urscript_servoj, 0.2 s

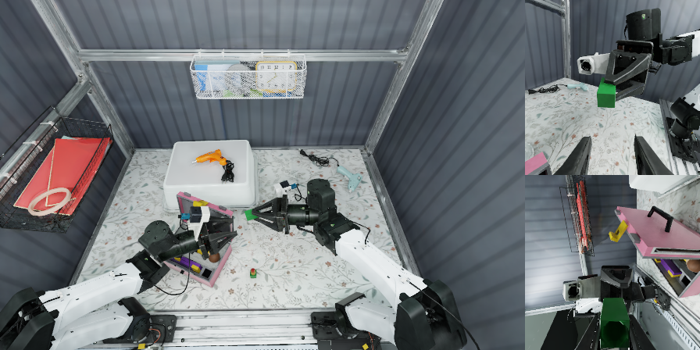R joints 24 66 41 5 -57 77, 230 -48 259, 13 98 -16, -8 -15 -98, 21. L joints -38 62 20 42 34 -7, 203 29 236, 32 -95 2, -94 -31 13, 39. Camera -133 -60 867, 64 0 -77, -2 -100 -1
servoj([0.4177, 1.1605, 0.7216, 0.0948, -0.9965, 1.3476]) # right
rq_move(196) # right
servoj([-0.6547, 1.0770, 0.3420, 0.7286, 0.5894, -0.1220]) # left
rq_move(145) # left

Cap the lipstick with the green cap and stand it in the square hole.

servoj([0.4288, 1.1726, 0.7209, 0.1343, -1.0351, 1.3668]) # right
rq_move(216) # right
servoj([-0.6756, 1.0992, 0.3543, 0.8281, 0.5446, -0.1400]) # left
rq_move(144) # left
